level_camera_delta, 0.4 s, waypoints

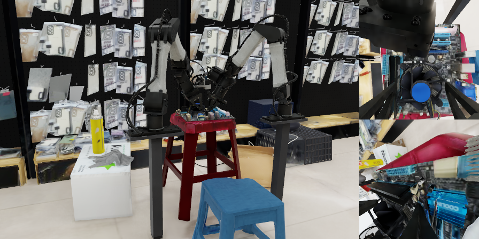R 150 319 1445, -50 87 -2, 87 50 2, 0. L 89 281 1405, 49 86 14, 25 1 -97, 94. Camera 784, 0 25 97, 100 -1 0

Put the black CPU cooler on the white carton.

R520521494498501491500 L498520498497500501501
